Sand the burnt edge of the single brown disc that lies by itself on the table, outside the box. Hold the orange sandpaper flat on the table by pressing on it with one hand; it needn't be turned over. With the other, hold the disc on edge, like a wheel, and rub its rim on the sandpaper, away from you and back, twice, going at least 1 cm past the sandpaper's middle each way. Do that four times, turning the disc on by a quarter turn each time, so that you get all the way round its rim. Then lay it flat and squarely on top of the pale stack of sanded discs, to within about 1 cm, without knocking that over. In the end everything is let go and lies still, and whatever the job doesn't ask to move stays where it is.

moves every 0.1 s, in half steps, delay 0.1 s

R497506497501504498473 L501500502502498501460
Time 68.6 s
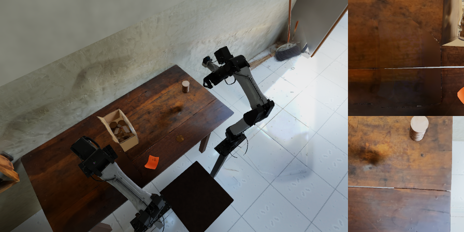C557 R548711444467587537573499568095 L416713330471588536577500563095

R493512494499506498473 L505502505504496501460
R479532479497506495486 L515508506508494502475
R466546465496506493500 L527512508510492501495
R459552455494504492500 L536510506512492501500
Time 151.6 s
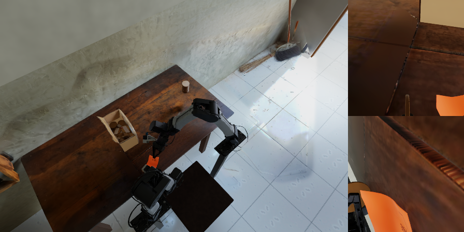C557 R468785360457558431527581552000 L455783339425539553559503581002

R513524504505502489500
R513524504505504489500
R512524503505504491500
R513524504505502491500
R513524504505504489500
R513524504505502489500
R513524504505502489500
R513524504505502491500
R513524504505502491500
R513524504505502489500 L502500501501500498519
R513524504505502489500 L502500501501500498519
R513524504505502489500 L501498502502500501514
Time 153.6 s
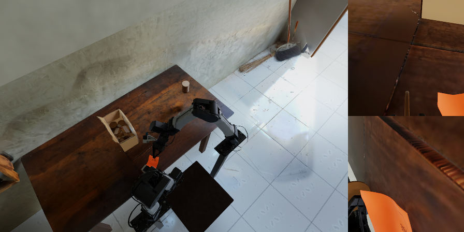C557 R468785360457558431527581552000 L455783339425541552558501581020

R513524504505502489500
R513524504505502491500
R513524504505502491500
R513524504505504489500
R513524504505502489500 L502504499494502498500
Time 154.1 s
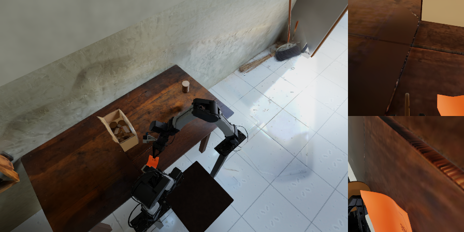C557 R468785360457558431527581552000 L455783339425540553558501581020

R513524504505504489500 L503508497491502495500
R513524504505504489500 L505512495482504489500
R513524504505502489500 L505518491476504483500
R513524504505502489500 L505522489470504475500
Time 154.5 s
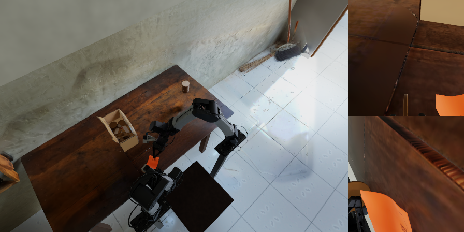C557 R468785360457558431527581552000 L455782339426543552559502581020

R513524504505502489500 L506526485463506469500
R513524504505504489500 L509528484460508464500
R513524504505504489500 L515528483459510461500
R513524504505502489500 L518528486458510457500
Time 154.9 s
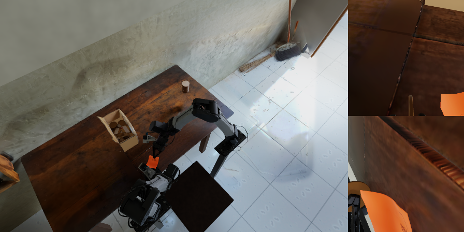C557 R468785360457558431527581552000 L455783338433558547558502581020

R513524504505502489500 L522524489461510456500
R513524504505502489500 L525520493463510454500
R513524504505504489500 L529518494466512453500
R513524504505502489500 L529516494468512451500
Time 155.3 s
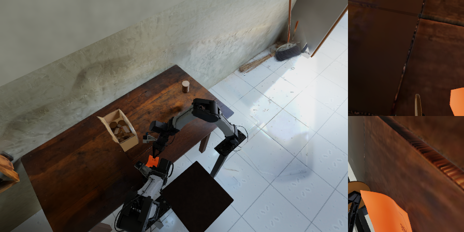C557 R468785360457558431527581552000 L455784336445576536558503581020

R513524504505504489500 L530514496470510452500
R513524504505502489500 L530510498472510453500
R513524504505502491500 L531508500472510451500
R513524504505502489500 L530508498472510451500
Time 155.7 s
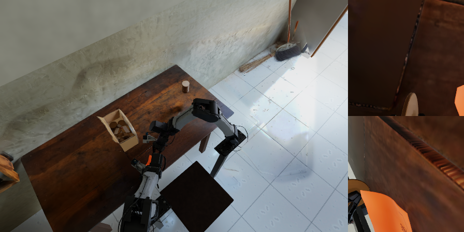C557 R468785360457558431527581552000 L455784335461589524558503582020

R512524503505502489500 L532508499472510451500
R513524504505504489500 L532506499474510451500
R513524504505504489500 L531504500477510450500
R513524504505502489500 L529502500477508450500
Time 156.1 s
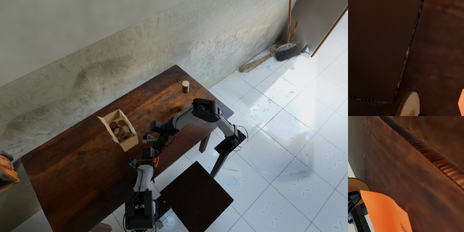C557 R468785360457558431527581552000 L456784335479597511557503582020

R513524504505502489500 L529502500477508450500
R513524504505502489500 L529500500477506450500
R513524504505502491500 L529500500477506450500
R513524504505502489500 L529498500477506450500
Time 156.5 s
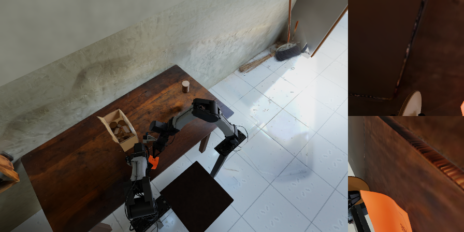C557 R468785360457558431527581552000 L456783334498600498558503582020

R513524504505504489500 L527496499479504450500
R513524504505504489500 L527496499478502452500
R513524504505502491500 L525494499480502455500
R513524504505502489500 L522496502482500460500
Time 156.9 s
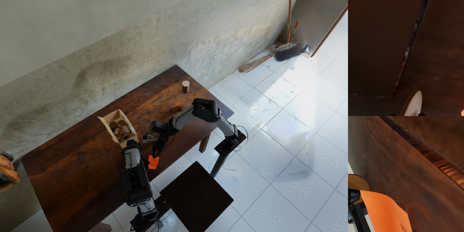C557 R468785360457558431527581552000 L456783335516598485558503581020

R513524504505504489500 L520498504485498465500
R513524504505504489500 L517500505491498473500
R513524504505502489500 L515502506494498477500
R512524503505502491500 L515500504499498483500
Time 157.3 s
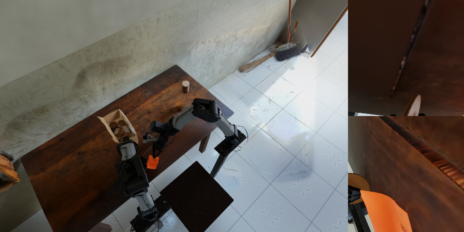C557 R468785360457558431527581552000 L456783335526594478558503581020

R513524504505502491500 L515500504500496485500
R513524504505502489500 L517500505500496485500
R513524504505504489500 L517500505499496487500
R513524504505502491500 L517500505499496487500
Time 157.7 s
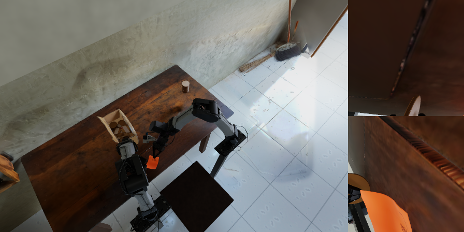C557 R468785360457558431527581552000 L456783335528593477558502581020

R513524504505502491500 L515500504499496487500
R513524504505502489500 L513500504501498490500
R513524504505502489500 L510500503500498492500
R513524504505504489500 L506500502
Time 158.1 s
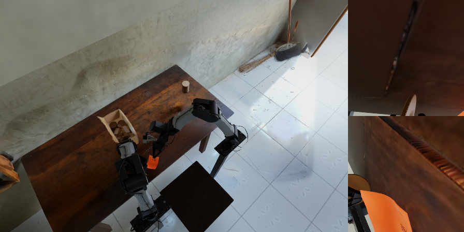C557 R468785360457558431527581552000 L457783336532592478557500582020

R513524504505504489500
R513524504505502491500
R513524504505502489500
R513524504505504491500
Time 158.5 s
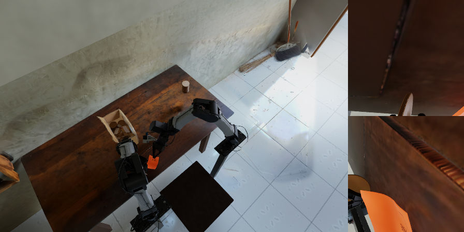C557 R468785360457558431527581552000 L458783336534591478557499582020

R512524503505504491500 L498500499499500502480
R513524504505502489500 L498500499499500502480
R513524504505502489500 L498500499499500502494
R513524504505502489500
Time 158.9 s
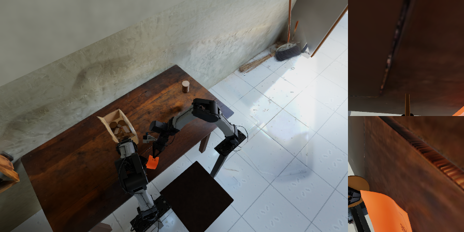C557 R468785360457558431527581552000 L458783336534591478557499582002

R513524504505504489500
R513524504505502489500
R513524504505502489500
R513524504505502489500
R513524504505502489500 L498498501501500504499
R512524503505502489500 L496498501502500507499
R513524504505502489500 L492494506509498513499
R513524504505502489500 L491492510513496520499
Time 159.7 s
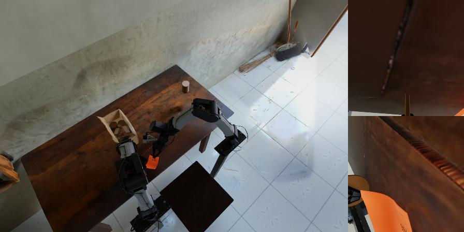C557 R468785360457558431527581552000 L458783336533592477557500582002

R513524504505502489500 L492494514521494529499
R513524504505502489500 L494498515527494537499
R513524504505504489500 L497504512529496537499
R513524504505502489500 L499506512529496537499
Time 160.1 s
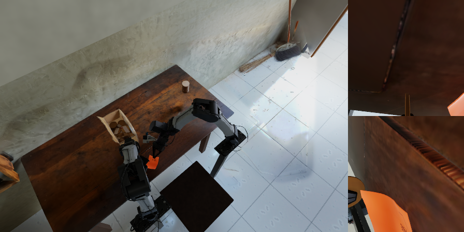C557 R468785360457558431527581552000 L458782336522596485557500582002

R513524504505502489500 L499508512523496527499
R513524504505502489500 L499510510519498520499
R513524504505502489500 L497508512515498515499
R513524504505504489500 L498510508510498509499
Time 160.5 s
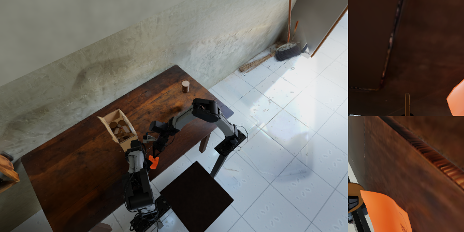C557 R468785360457558431527581552000 L459783335510599493557500582002

R513524504505504489500 L499510510509500505499
R513524504505502489500 L498510506507498504499
R513524504505502489500 L499510504505500504499
R513524504505504489500 L498506506505500504499
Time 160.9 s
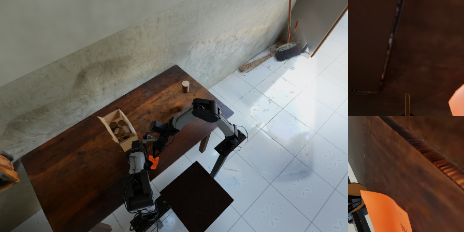C557 R468785360457558431527581552000 L460784335509599494557500582002

R513524504505502489500 L498506506505500504499
R513524504505502489500 L496506505505500504499
R513524504505504489500 L496506505505500504499
R513524504505504489500 L498504506
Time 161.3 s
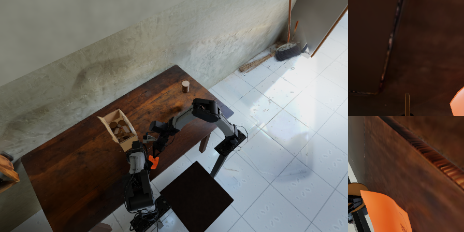C557 R468785360457558431527581552000 L460784335509599494557500582002

R513524504505502489500 L498500506
R513524504505502489500 L498500506
R513524504505502489500 L498500506
R513524504505502489500
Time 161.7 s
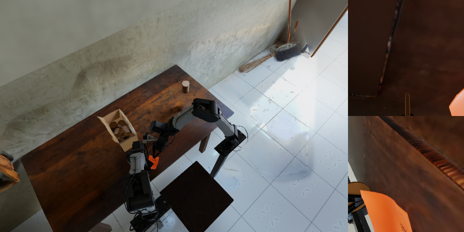C557 R468785360457558431527581552000 L459784336507600495557500582002

R513524504505504489500
R513524504505504489500
R513524504505502489500
R513524504505502489500
R513524504505502489500 L500500500500500500518
R513524504505502489500 L500500500500500500518
R513524504505502489500 L501500498500500500513
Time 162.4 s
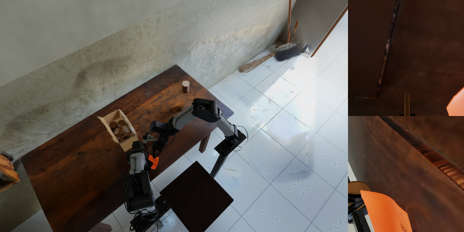C557 R468785360457558431527581552000 L459784336507600496557499582012

R512524503505504489500 L501500496
R513524504505502489500 L502500494
R513524504505502489500 L501500496
R513524504505504489500 L501500496
R513524504505504489500
R513524504505502489500
R513524504505502489500
R513524504505504489500 L504498493495500495500
R513524504505502489500 L507496490493502490500
R513524504505502489500 L510494488487504480500
R513524504505502489500 L511492491481506472500
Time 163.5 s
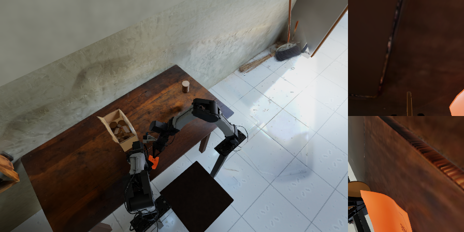C557 R468785360457558431527581552000 L459784335508600495557500582018

R513524504505502489500 L507492498479504465500
R513524504505502489500 L508490500477504462500
R513524504505502489500 L506492500479504463500
R513524504505502489500 L506492502483504466500
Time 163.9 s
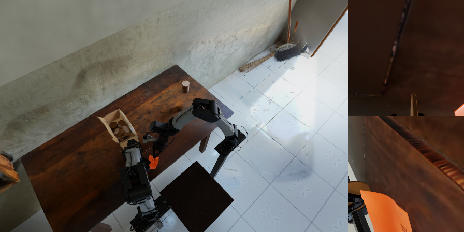C557 R468785360457558431527581552000 L459784335520597485557501582018

R513524504505504489500 L503494503487502473500
R513524504505502489500 L502496507491500481500
R513524504505502489500 L505496504496500486500
R513524504505504489500 L506498502497502489500
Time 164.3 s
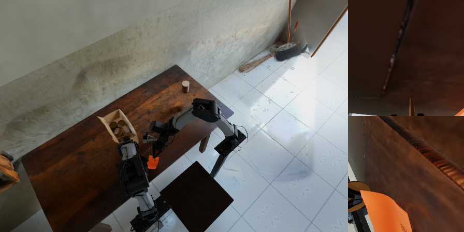C557 R468785360457558431527581552000 L458783336529594480557501582018

R512524503505504489500 L506498500496502491500
R513524504505502489500 L506498500496500491500
R513524504505502489500 L506498502496500491500
R513524504505502489500 L506498502498500491500
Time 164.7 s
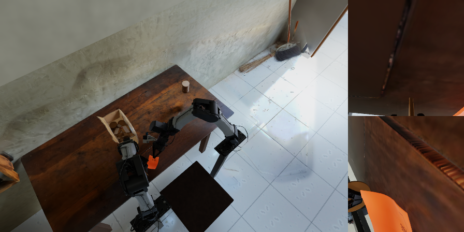C557 R468785360457558431527581552000 L458783336529593479557500582018

R513524504505502489500 L504498501498500493500
R513524504505502489500
R513524504505504489500
R513524504505504489500
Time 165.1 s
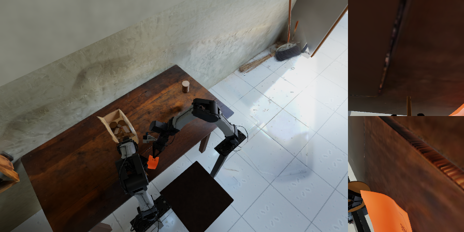C557 R468785360457558431527581552000 L458783336532592478557500582018

R513524504505502489500
R513524504505502489500
R513524504505502489500
R513524504505502489500
R513524504505502489500 L500502500500500500482
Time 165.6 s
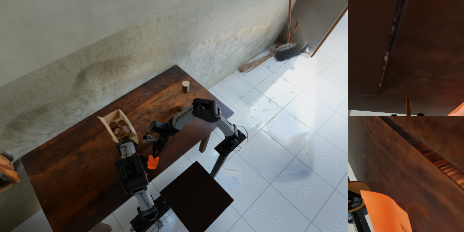C557 R468785360457558431527581552000 L459783336533592478557499582018

R513524504505504489500 L500502500500500500482
R513524504505502489500 L500500500500500500495
R513524504505502489500 L499500502
R513524504505504489500
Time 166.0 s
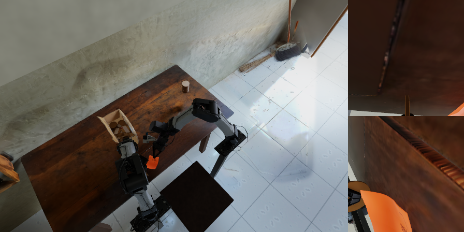C557 R468785360457558431527581552000 L459783336533592478557499582002

R513524504505502489500
R513524504505502489500
R513524504505502489500
R513524504505502489500 L498498499501500502499
R513524504505502489500 L498494499503500503499
R513524504505504489500 L496486499506500508499
R513524504505502489500 L496476499511500512499
R513524504505502489500 L493466502516500517499
R513524504505502489500 L493460502519500520499
R513524504505502489500 L494470507523498527499
R512524503505502491500 L495478509527498530499
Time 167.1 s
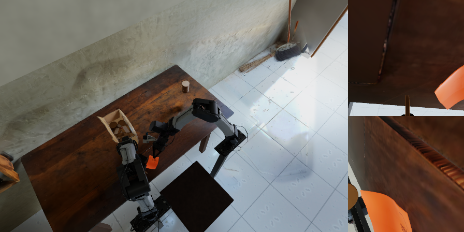C557 R468785360457558431527581552000 L458778338527595487557495582002

R513524504505504489500 L494488515531498536499
R513524504505502489500 L487492523539496540499
R513524504505502489500 L486494527542496541499
R513524504505502489500 L486494529544494542499
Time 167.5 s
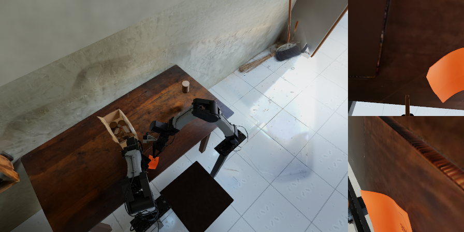C557 R468785360457558431527581552000 L459775338514599500560492580002

R513524504505504489500 L484492533546494542499
R513524504505504489500 L484490533546494542499
R513524504505502489500 L482488534548494543499
R513524504505502489500 L481484536550492543499
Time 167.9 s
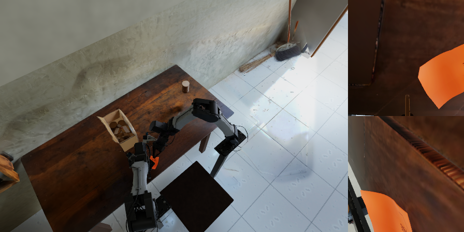C557 R468785360457558431527581552000 L460775339497598518563488577002

R513524504505502489500 L481482538550490543499
R513524504505502489500 L482478541553488542499
R512524503505502491500 L485474546557488541499
R513524504505504489500 L490470549559488542499
